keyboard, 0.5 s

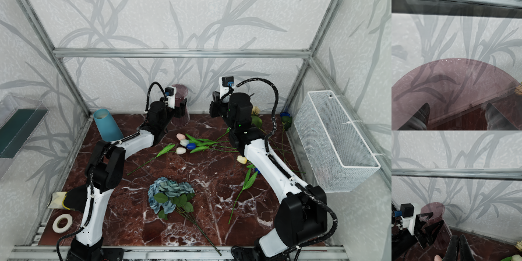R 75 510 598, -33 10 94, 94 8 32, 0. L -82 656 739, 38 2 92, 92 0 -38, 71. Camera 885, 0 77 64, 100 0 0

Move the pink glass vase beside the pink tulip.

L> d50 f22 w11 e4 x41
